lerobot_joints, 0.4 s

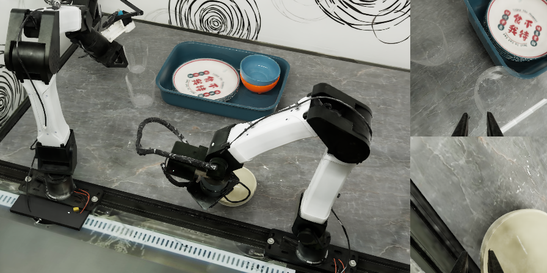R joints 93 81 42 -40 25 32, 58 -53 65, 43 19 -88, 79 -54 27, 20. L joints 12 89 60 -35 28 31, 367 300 136, 48 -36 -80, -47 -87 11, 20. Camera -765 -302 1089, 68 22 -70, 31 -95 0
{"right_j1.pos": 93.1, "right_j2.pos": 81.1, "right_j3.pos": 41.7, "right_j4.pos": -40.4, "right_j5.pos": 25.1, "right_j6.pos": 32.2, "right_grip.pos": 22, "left_j1.pos": 11.6, "left_j2.pos": 88.8, "left_j3.pos": 60.4, "left_j4.pos": -34.9, "left_j5.pos": 27.6, "left_j6.pos": 31.2, "left_grip.pos": 22}

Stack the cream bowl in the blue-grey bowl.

{"right_j1.pos": 92.7, "right_j2.pos": 82.1, "right_j3.pos": 40.4, "right_j4.pos": -39.8, "right_j5.pos": 25.4, "right_j6.pos": 31.7, "right_grip.pos": 7, "left_j1.pos": 11.6, "left_j2.pos": 88.8, "left_j3.pos": 60.4, "left_j4.pos": -34.9, "left_j5.pos": 27.6, "left_j6.pos": 31.2, "left_grip.pos": 23}
